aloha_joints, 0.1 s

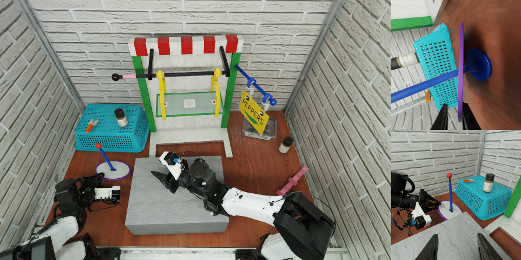R joints 53 83 39 37 -9 -2, 250 66 235, 47 87 -13, 88 -47 0, 46. L joints 18 60 5 26 23 110, 285 325 86, 89 -13 -45, -42 19 -89, 16. Camera -115 -57 903, 62 0 -78, 0 -100 1
[0.314, 1.048, 0.093, 0.448, 0.404, 1.919, 0.17, 0.920, 1.448, 0.681, 0.638, -0.157, -0.027, 0.51]

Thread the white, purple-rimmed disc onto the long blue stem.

[0.338, 0.984, 0.087, 0.359, 0.416, 1.929, 0.18, 0.920, 1.448, 0.681, 0.638, -0.157, -0.027, 0.52]
